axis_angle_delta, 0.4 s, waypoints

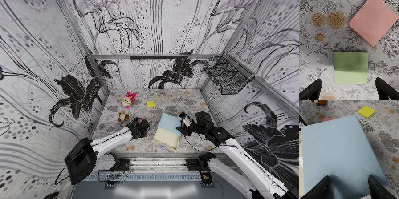R 217 -159 180, 48 54 -69, 75 -66 0, 66. L 201 153 64, 32 5 -95, 14 -99 0, 90. Camera -55 59 799, 64 0 -77, -1 -100 0

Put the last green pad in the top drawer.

right position: -1.0 -0.5 -2.5; rotation: -0.58 0.81 0.11 5.0; gripper: 6.7
left position: 0.5 -0.2 -1.7; rotation: 0.87 -0.48 0.14 0.2; gripper: 9.2
